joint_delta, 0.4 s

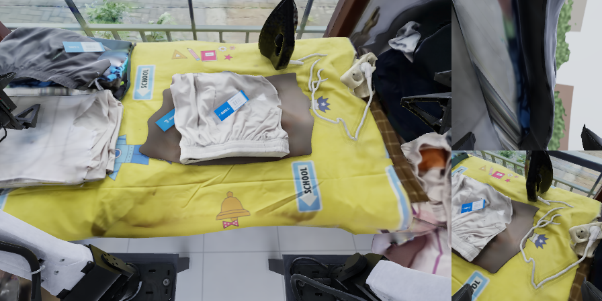R joints -42 84 77 -64 -54 -65, 313 -329 252, 70 47 -54, 55 -83 -2, 92. L joints 51 126 74 23 55 -67, 436 549 91, 95 -12 -28, 29 -1 96, 91. Camera 56 14 562, 41 1 -91, 1 -100 -1

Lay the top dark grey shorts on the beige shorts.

R500500500500500500501 L462574577504484492501
